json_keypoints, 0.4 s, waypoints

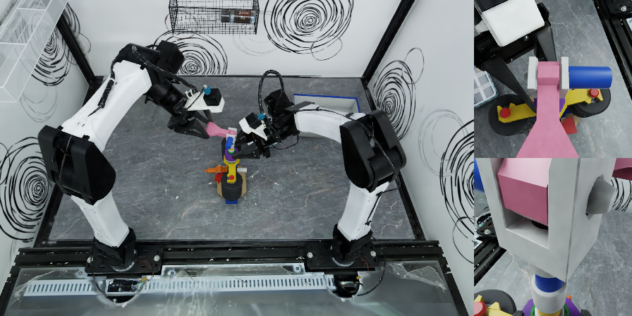R 255 -2 183, -34 91 -22, 94 35 2, 38. L 267 70 271, -16 -66 -73, -97 25 -1, 41. Camera -196 20 860, 53 -4 -85, -3 -100 3
{"right": {"points": [295.9, -112.0, 209.5, 228.2, -12.4, 182.6, 282.3, 7.8, 183.4]}, "left": {"points": [286.1, 149.3, 359.2, 237.3, 77.5, 271.0, 296.5, 62.5, 271.6]}}

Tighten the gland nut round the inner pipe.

{"right": {"points": [270.8, -119.4, 208.6, 244.3, -4.2, 177.5, 290.6, -2.0, 180.8]}, "left": {"points": [285.5, 148.6, 359.3, 241.5, 75.8, 271.0, 289.8, 63.3, 271.4]}}
